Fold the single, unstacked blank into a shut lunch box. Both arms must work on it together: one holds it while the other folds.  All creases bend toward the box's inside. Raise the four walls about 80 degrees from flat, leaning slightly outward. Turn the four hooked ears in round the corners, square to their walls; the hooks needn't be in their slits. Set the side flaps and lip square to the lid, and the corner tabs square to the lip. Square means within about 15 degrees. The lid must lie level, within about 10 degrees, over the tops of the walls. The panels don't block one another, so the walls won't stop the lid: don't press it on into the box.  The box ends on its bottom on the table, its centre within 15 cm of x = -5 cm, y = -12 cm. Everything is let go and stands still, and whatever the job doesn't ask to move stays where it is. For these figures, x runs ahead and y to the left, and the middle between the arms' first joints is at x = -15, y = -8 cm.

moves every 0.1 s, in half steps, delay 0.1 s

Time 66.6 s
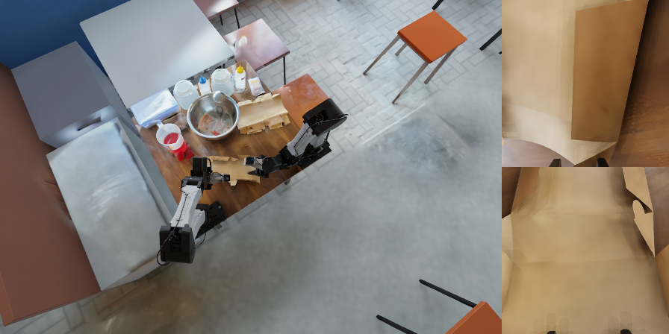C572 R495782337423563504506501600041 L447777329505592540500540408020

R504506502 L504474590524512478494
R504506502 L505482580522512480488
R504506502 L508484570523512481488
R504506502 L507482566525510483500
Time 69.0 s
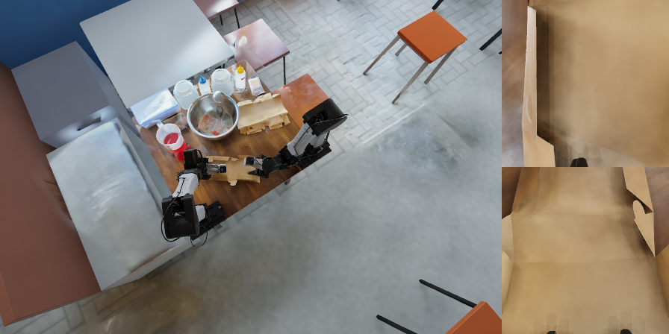C572 R495782337423563504506501600041 L447781344523584549500550414000

R504506502
R504506502
R505508504 L499500508
R507512503 L497502517
R507512503 L497500519
R507512503 L495496521
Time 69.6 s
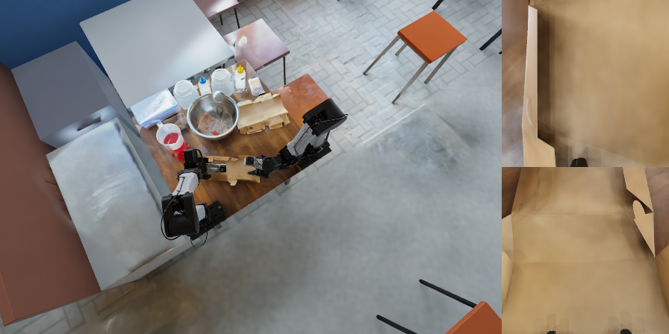C572 R495782337422563504506501600041 L447781345524584549500550414000

R508512504 L495494513
R508512504 L495492511
R508512504 L496486508
R508512504 L497482507
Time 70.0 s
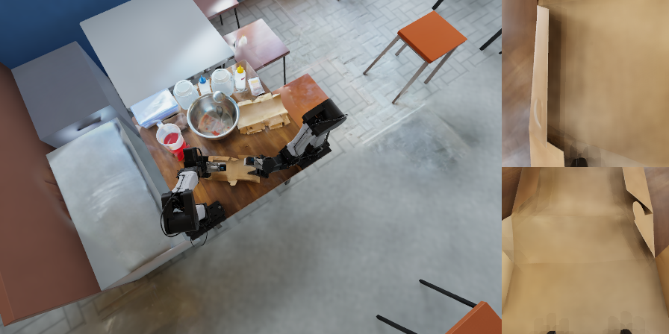C572 R495782337422563504507502600041 L447781346524584549500550414000

R508510504 L497476510
R508512504 L499470513
R508512501 L498464518
R508512501 L498464521
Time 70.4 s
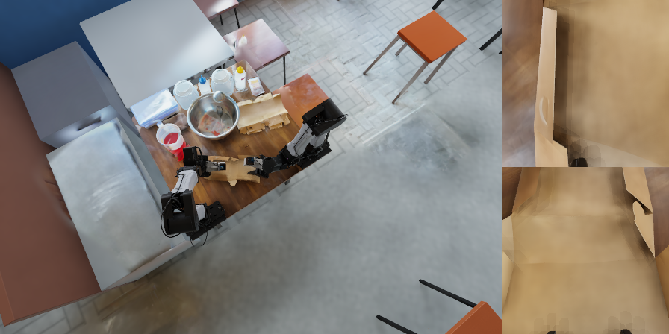C572 R495782337422563504507502600041 L447779346524585548500549413000

R508512504 L496466522
R510512503504498495500 L496472522
R510512503504498495500 L496474522
R510512503504498495500 L496478522
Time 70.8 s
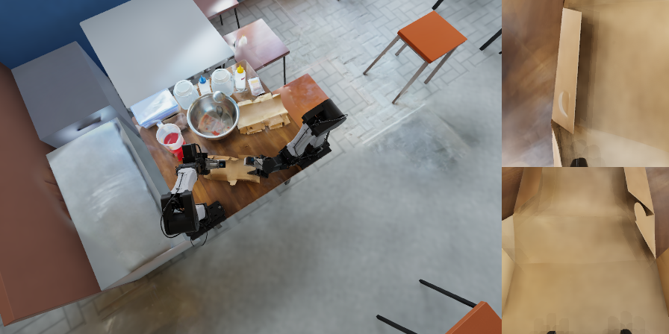C572 R495782337422562504507501600041 L447776348524584548500550413000

R510512503503498493500 L498482521
R510512503503498493500 L497488519
R510512503504498495500 L498492514
R510512503504498495500 L499492508
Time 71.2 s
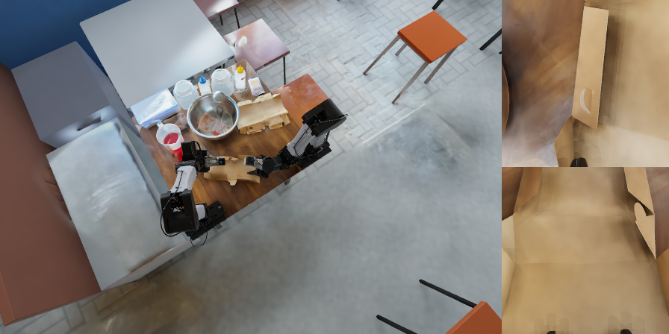C572 R495782337422562504507501600041 L446774351524583549500551414000

R510512503504498495500 L499492506
R510512503503498493500 L499492506
R510512503503498493500 L499492506
R510512503504498495500 L499492506
R510512503504498495500 L498494504
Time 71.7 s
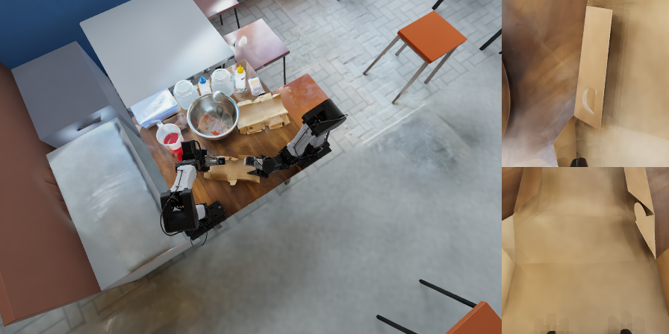C572 R495782337422562504507501600041 L446774352524584549500551414000

R510512503504498495500 L498498501
R510512503503498493500
R510512503503498493500
R510512503504498495500
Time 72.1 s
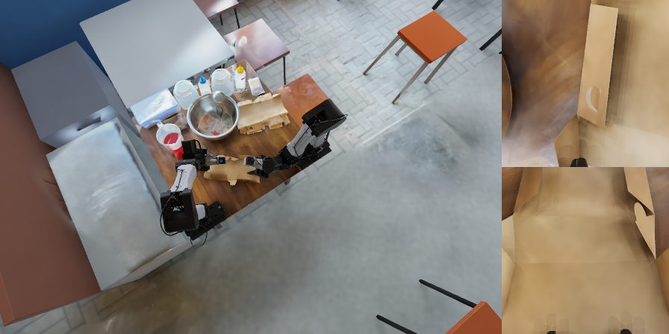C572 R495782337422562504507501600041 L446774352523584549500550414000

R510512503504498495500
R510512503504498495500 L499498506
R510512503503498493500 L500498510
R510512503503498493500 L500498507
R510512503504498495500 L501502504
R510512503504498495500 L502500489
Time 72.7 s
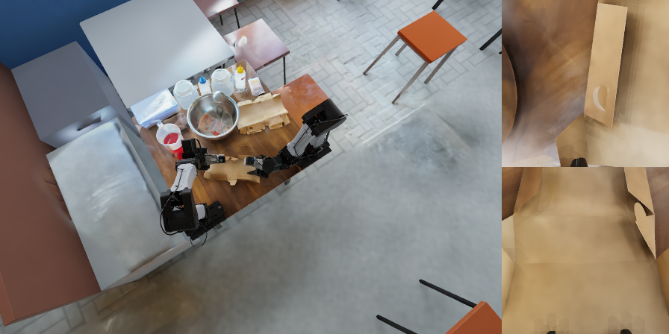C572 R495782337422562504507501600041 L446773353522584550500551414000

R510510503 L504496475
R510512503503498493500 L509498471494492492500
R510512503503498493500 L515506472490484485500
R510512503503498493500 L524522468478474476500
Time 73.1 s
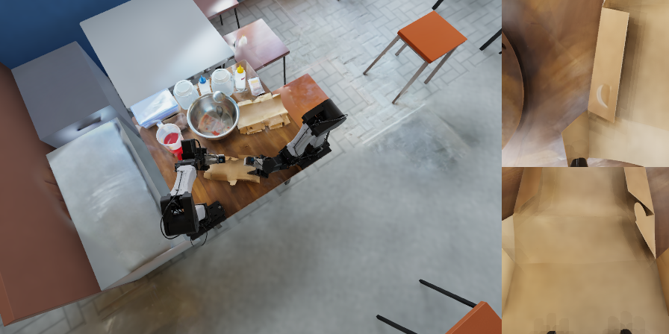C572 R495782337422562504507501600041 L446771352522583551502552415000

R510512503504498495500 L529530465474468470500
R510512503504498495500 L534534464472462466500
R510512503504498495500 L538536464471460462500
R510512503503498493500 L541538464470460460500
